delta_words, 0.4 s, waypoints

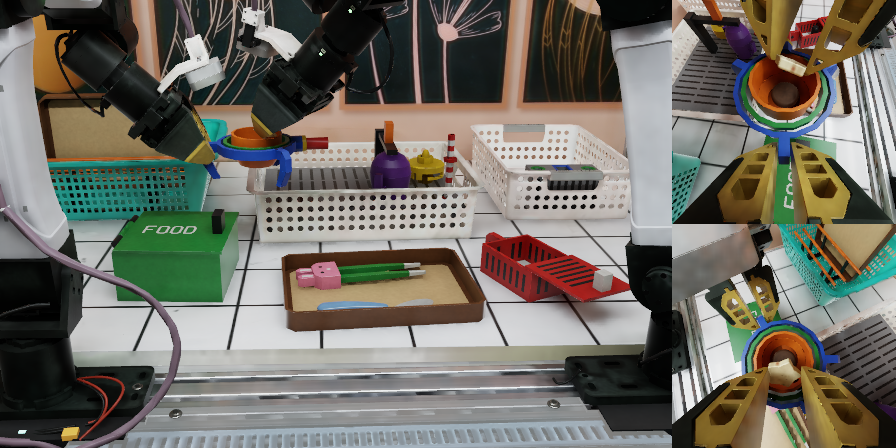R -82 207 852, -61 75 24, 36 -1 93, 29. L -162 242 847, 70 70 11, 16 0 -99, 9. Camera 403, 0 37 93, 100 0 0

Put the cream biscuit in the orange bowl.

R left 11 up 12 away 2 tipaway 1 tipleft 4 close 11 L right 0 close 9
